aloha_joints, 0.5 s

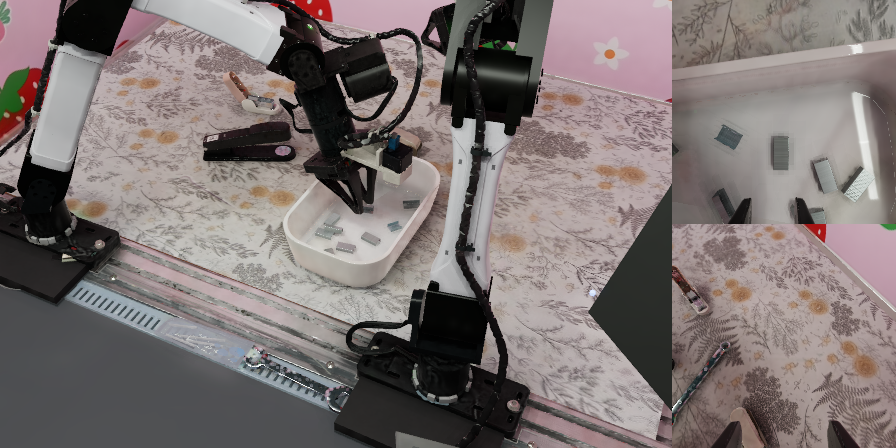R joints 11 110 91 -31 -38 -33, 465 -109 207, 39 70 -59, 86 -51 -3, 48. L joints -57 117 86 -41 16 43, 208 -97 70, -7 -40 -91, -98 20 -1, 24. Camera -535 -444 795, 65 34 -69, 45 -89 -2
[-1.003, 2.039, 1.499, -0.716, 0.282, 0.742, 0.26, 0.200, 1.913, 1.595, -0.539, -0.661, -0.576, 0.51]

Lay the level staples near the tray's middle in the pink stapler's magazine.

[-1.018, 2.081, 1.454, -0.638, 0.280, 0.729, 0.26, 0.199, 1.917, 1.591, -0.532, -0.657, -0.573, 0.49]
